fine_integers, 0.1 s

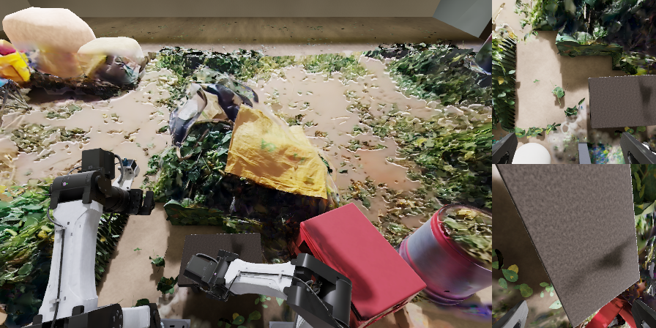R 170 27 254, 45 6 -89, 87 -23 43, 95. L 269 278 502, 45 1 -89, 0 -100 -1, 95. Camera -105 -60 1061, 70 2 -71, 2 -100 -1
17049,2748,25388,22129,17756,5908,9460,26910,27771,50175,-30436,71,-7216,9460

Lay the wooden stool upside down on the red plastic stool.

16128,4750,22310,20325,18598,6322,9460,26910,27771,50175,-30436,71,-7216,9460
